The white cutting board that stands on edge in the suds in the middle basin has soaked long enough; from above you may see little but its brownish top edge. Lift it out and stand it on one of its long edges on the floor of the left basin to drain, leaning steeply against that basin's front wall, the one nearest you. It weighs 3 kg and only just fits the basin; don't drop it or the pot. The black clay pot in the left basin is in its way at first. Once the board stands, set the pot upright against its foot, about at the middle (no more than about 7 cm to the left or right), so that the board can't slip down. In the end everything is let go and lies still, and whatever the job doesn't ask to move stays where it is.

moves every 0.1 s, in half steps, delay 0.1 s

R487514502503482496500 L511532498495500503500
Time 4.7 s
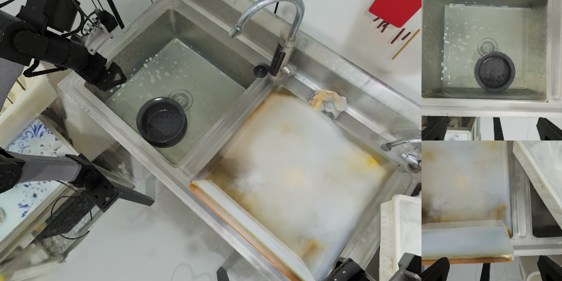C571 R571635227532590529570498428092 L434638343531590531574497433092

R475528504503464494500 L521562494493500505500
R458542507508440489500 L532602492488500508492
R451538511513424482500 L542614492490500508492
R444538516518410477500 L547618497493498507490
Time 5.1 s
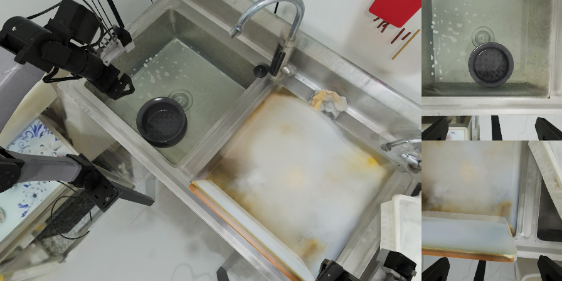C571 R565644226525591534583498445092 L438654340526594520573494432085

R441540522521400475500 L553622500495496505494
R440544526523394476495 L556630504495494505492
R438544525523392476495 L558638507493494507494
R434544526525390476495 L557636509493494507492
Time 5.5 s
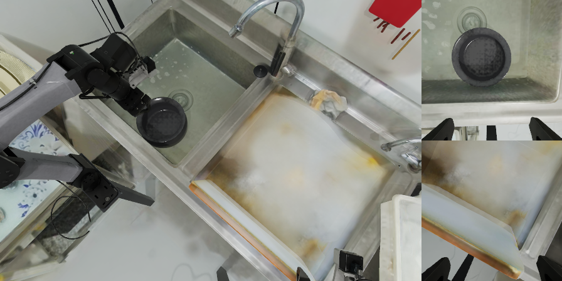C571 R555655227510587548599495488088 L445677336520597512572494431075

R431544524525390476500 L557632509493494507495
R429544520527394476500 L553614508495494505494
R428546515526396478500 L548600507495496503500
R435542512523408484500 L538574505498496502500
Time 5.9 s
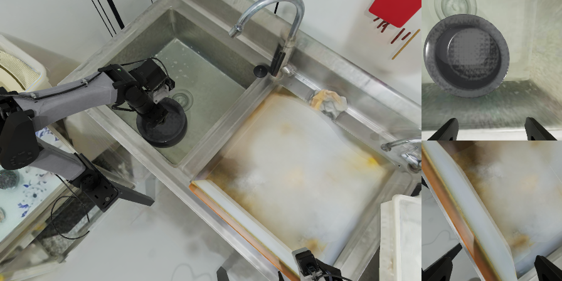C571 R545664229492583555591484537086 L452698335514599505572493431067

R441538511521418488500 L528558503498496502500
R449528511516434493500 L516534501
R451520509515446497500 L508518499
R462508505512466500500 L501508496
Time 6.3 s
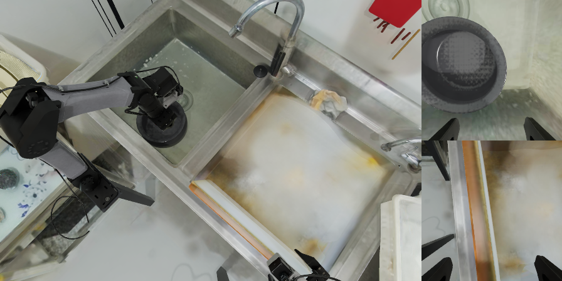C571 R540670229479581554571475565086 L456705337515599505573493432067

R471500503509480506500 L497508493
R477496504507490507500 L495508493
R477494504504494509500 L494508491
R477494504504496511500 L494508491497498506500
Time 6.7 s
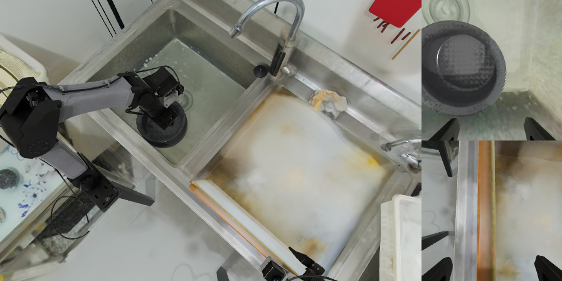C571 R539671229478581554566471570086 L457705337516599506573492432067

R479494504504496511500 L494508491497498506500
R479494502504496511500 L494508491497498506500
R479494502504498511500 L494508491497498506500
R479494502504498513500 L494508491497498506500
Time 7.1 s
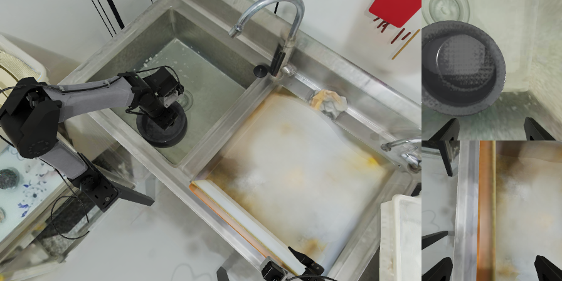C571 R538671229477581554565471570086 L457705337516599506573492432067

R479494502504498513500 L491508492
R479494502504498513500 L491508492
R479494502504498513500 L491508492
R479494502504498513500 L491508492
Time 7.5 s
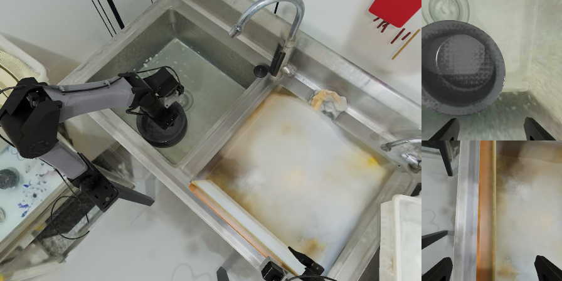C571 R538671229477581554565471570086 L457705337515599506573493433067

R479494502504500513500 L491508492
R479494502504500513500 L491508492
R479494502504500513500 L493506495
R479494502504500513500 L493504495
R479494502504498513500 L494502497
R479494502504498513500 L496500497
